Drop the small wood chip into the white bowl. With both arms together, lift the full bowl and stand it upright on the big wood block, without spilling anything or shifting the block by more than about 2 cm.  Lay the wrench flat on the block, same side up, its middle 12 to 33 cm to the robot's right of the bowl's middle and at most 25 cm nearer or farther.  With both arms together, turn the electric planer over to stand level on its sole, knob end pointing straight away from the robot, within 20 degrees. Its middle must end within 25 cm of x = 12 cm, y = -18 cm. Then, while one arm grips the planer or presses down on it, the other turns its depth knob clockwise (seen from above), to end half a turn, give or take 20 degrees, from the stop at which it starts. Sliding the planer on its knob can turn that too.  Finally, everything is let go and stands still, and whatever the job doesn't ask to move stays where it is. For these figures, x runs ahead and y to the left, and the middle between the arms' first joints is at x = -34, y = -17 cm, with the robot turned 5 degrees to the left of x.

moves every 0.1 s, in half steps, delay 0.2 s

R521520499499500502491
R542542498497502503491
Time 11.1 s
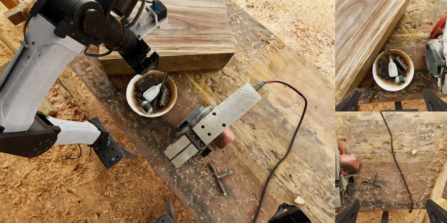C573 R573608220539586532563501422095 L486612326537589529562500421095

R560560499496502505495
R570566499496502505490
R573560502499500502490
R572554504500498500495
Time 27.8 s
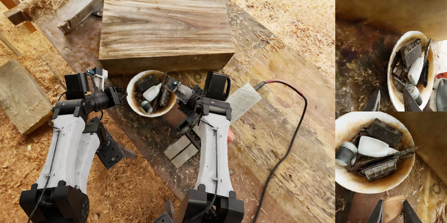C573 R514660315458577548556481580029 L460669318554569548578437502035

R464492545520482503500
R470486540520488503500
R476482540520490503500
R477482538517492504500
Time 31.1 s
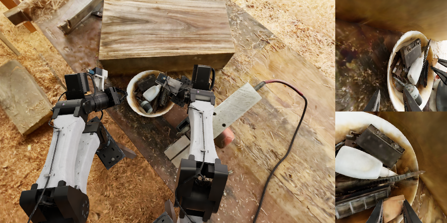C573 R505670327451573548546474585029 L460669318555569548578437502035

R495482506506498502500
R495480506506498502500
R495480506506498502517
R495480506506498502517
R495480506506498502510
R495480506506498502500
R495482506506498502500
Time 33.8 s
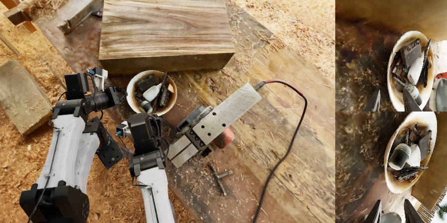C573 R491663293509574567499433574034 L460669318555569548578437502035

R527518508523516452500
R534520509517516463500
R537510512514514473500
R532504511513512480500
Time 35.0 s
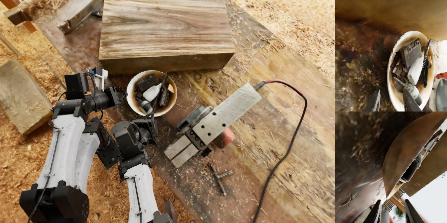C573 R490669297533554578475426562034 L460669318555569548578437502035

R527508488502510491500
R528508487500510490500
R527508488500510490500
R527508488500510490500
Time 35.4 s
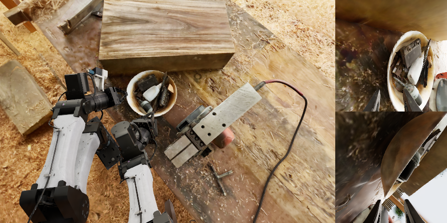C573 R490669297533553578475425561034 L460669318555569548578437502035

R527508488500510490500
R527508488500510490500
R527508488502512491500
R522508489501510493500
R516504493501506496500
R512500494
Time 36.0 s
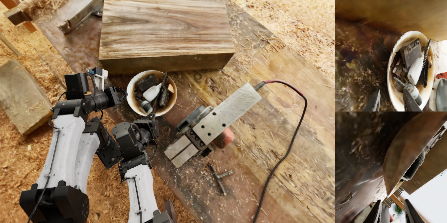C573 R491670296536552577474426562034 L460669318555569548578437502035

R511500496
R508498496
R507498498
R508498496
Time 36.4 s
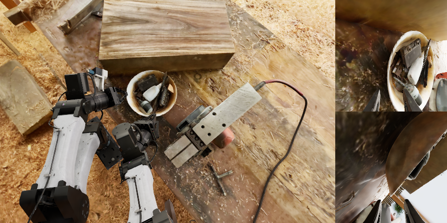C573 R492670296537552577474426562034 L460669318555569548578437502035

R508498496
R508498496
R508498496
R508498496
R508498496
R507498498
R504496498
R503496500
hold
R507504513 L507512511
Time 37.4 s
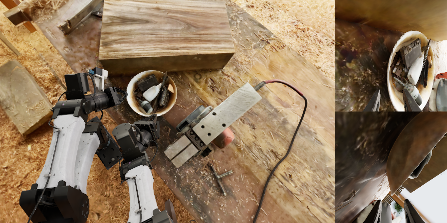C573 R493670295538551577474426562034 L460669318555569548578437502035

R512512523 L513520516
R515516530 L517528521
R512510527 L505522522
R503500531 L500516526503492503500
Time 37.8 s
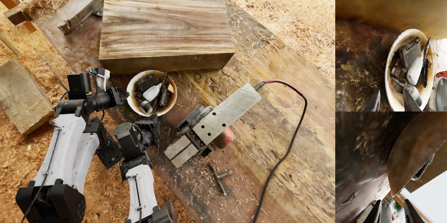C573 R493671296538551577473426562034 L461670318556568547577436501035

R498492534506498505500 L499512527503492503500
R498494537505498507500 L500516523503494503500
R501498534503498505500 L501516521503494503500
R501500531503496505500 L499516520503494503500
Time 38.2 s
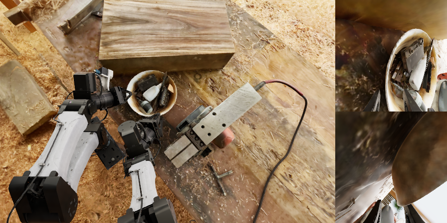C573 R496675298540551576473428563034 L463673320557569546577436501035

R499500530503496505500 L501514521503494503500
R497498529503496505500 L499512520503494503500
R494494526503496505500 L497508516503494503500
R492490522503496505500 L494504513503494503500
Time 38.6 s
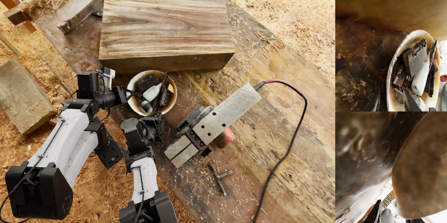C573 R497676300540552576473428564034 L465675322557569545577436502035

R492490519503498505466 L494504511503496503465
R493492518502498504466 L494504508502496504465
R496496515502498504488 L493506505500496503488
R493496512502496504493 L501498506
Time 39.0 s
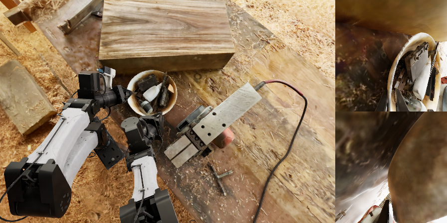C573 R497676302540551576474427563012 L465675323556568547577436501013

R490496512500496503493 L501498506
R490496512502496504493 L501498506
R490496512502496504493 L501498506
R490496512 L501498506
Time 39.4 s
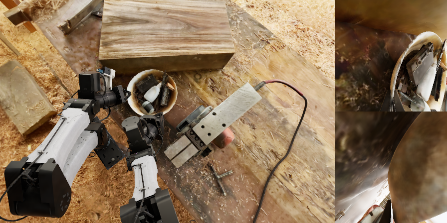C573 R498676302541551576474427563007 L464676323555569547578437502005

R490496512 L501498506
R490496512 L501498506
R490496512 L501498506
R491496511 L501498506
R492496509 L499498504
R494496508 L500498503
R492496507
R492496507
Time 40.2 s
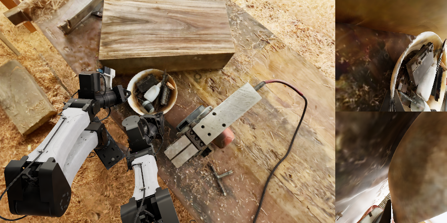C573 R498676302541551576474427563007 L464676323555569547578437502005

R493466499 L501468496
R495438493 L500438490
R496408486 L501412483
R503382484506502502494 L508388481
R506360489511504499494 L514366488505504494496
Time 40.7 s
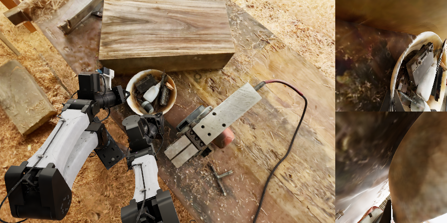C573 R497675302538554575473429565007 L463675322552572547579439505005

R508354491514504498494 L515360491508504491496
R507356501512502497494 L513364500508502491496
R505358509512500497494 L511366506506500489496
R506360528511498499494 L509368520508498491496
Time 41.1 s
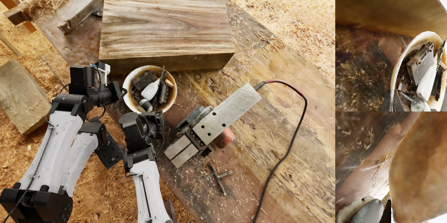C573 R497661300537556575474429566007 L463661320550573546580441506005

R505360542511494499494 L508368532508494491496
R504368559511490499494 L505376545506492489496
R501374570514488498494 L503382554509490489496
R495394583513486500494 L498400563510488490496
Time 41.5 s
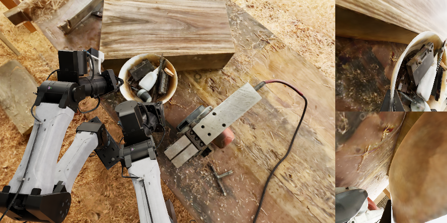C573 R497646304535556575472430566007 L462646323549573548580441509005

R490410589514484501494 L496414566509486492496
R490424574514486501494 L497430554509488492496
R491428578517486501494 L498434557512488492496
R494430585520486501494 L497436564513488490496
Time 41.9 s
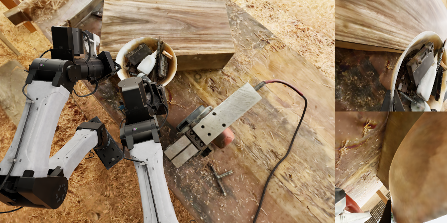C573 R498638316529558576467432565006 L461638332545575549580442516005

R493432582522488502494 L498436563516490490496
R490432589523488500494 L498436570519490489496
R490432592523486500494 L498436573519488489496
R492432586524488502494 L501434570520490491496
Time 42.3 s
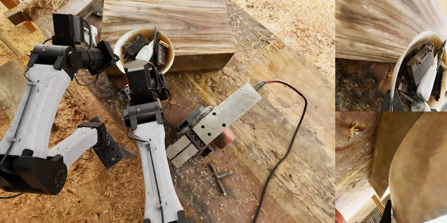C573 R497638327523560576463433564006 L459638340541576550579443523005

R491432591524488502494 L500434574522490492496
R490432595524488502494 L500436577520490491496
R492430586524490502494 L502434571522492489496
R491444578526492503494 L503448567523494490496
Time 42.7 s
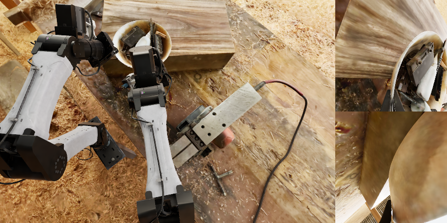C573 R496639338517561577459433562006 L457639349536577553577444530005

R493454563526494503494 L505458558520498491496
R493456553525498504494 L506458551520500491496
R494464546523500503494 L506468543520502491496
R493474538522500505494 L506476538518502491496
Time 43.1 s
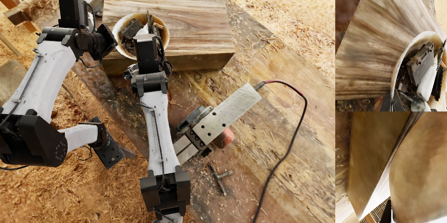C573 R495640348513560579455433559006 L456640357533576556576443533005

R494480533519500505494 L505484532516502493496
R492484529517500504494 L505488529513502493496
R491488524516500505494 L504492524512502492496
R492492519513500506494 L502496520511502493496
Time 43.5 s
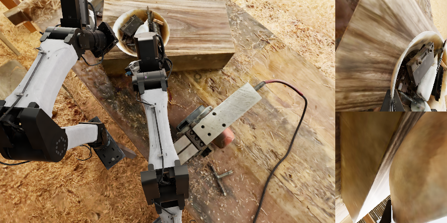C573 R495641352514557581454431556006 L456641360534574558575441531005

R493498518512502507494 L502500517508502493496
R492504517511502509494 L502504517507502495496
R490508515511502509494 L502508514505502497496
R492508514508502509494 L500508513505502497496
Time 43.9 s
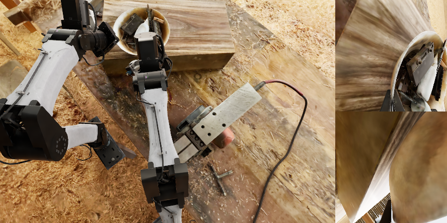C573 R495641353515555582453430555006 L456641362535572560574439529005

R491508511507502511494 L500508510
R492508509507502511494 L501508508
R491508508505500509494 L499508507
R491508508505500509494 L499508507
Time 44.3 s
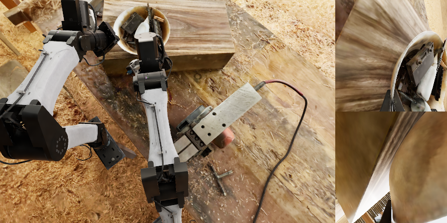C573 R496641354515553583453430553006 L456641363536570562574438528005

R491510508504500511494 L498508506
R489508507504500511494 L498508506
R489508507504500511494 L498508506
R495506503502500504518 L500504503500502500520
R501504498498500499518 L500500500502502501520
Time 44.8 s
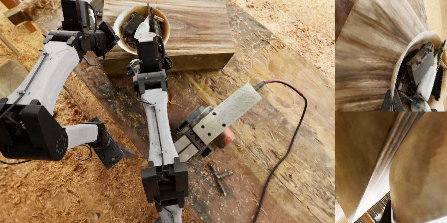C573 R496641354515553583453430553006 L457641363536570562574438527005

R499484469500500500514 L489476476500502503515
R500466439499502502500 L477454448499504504500
R523454421502508504505 L487450430502514504500
R542434416508514509505 L500450426508524506500
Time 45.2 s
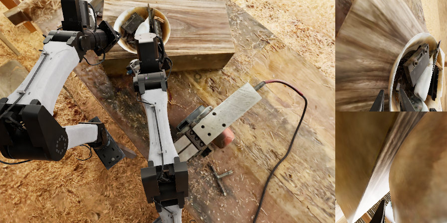C573 R496641355515552584453429553023 L457641364537569563572437527023

R558440421510518510500 L518466427509532508500
R570450435516522513506 L528488430508536509500
R588456445519526515506 L531502433507538508500
R597456450520530516500 L535516434505540509500
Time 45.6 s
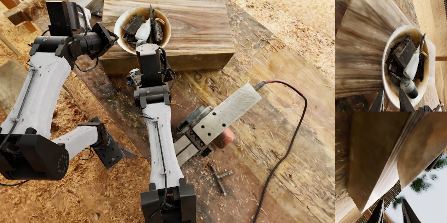C573 R498637342515553583456428554029 L457632354542564564573434518024

R577454462520524513500 L530516447504532508500
R571450460523524513505 L533514447505534509505
R572450455524524514505 L534510445508534509500
R582454445523526516500 L538510440509538508500
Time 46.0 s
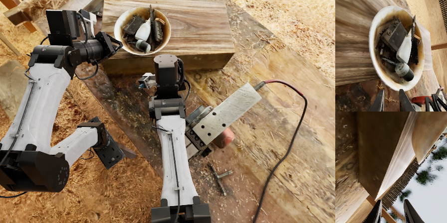C573 R511636335521550584466423555034 L462632347551562560575434504025

R573454456520524513500 L529510449508532506500
R573452456522524515506 L530510450508532506500
R570456454522522515506 L531512448509534508500
R578462445520524516500 L538512440511536509500
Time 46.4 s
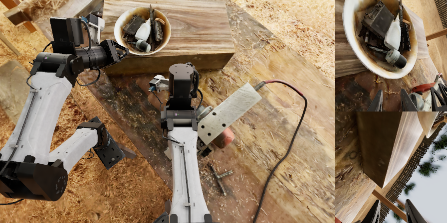C573 R522634329527546584476418552038 L467632341559559555575435490028

R568462454519520515500 L529510449509530508500
R568460454520522513506 L527510450509530508500
R566462453522520515506 L529512449509532508500
R573466444520522516500 L534516442509536508500
